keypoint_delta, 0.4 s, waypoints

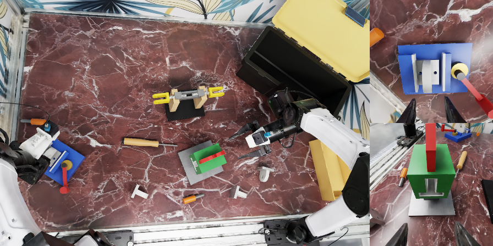R 297 763 124, -81 47 -34, -38 0 92, 59. L -259 774 73, 9 99 14, 85 0 -53, 36. Camera 857, 17 96 24, 98 -17 0

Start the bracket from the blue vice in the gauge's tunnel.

R500500500502500496498500504 L505532505496502504488497508
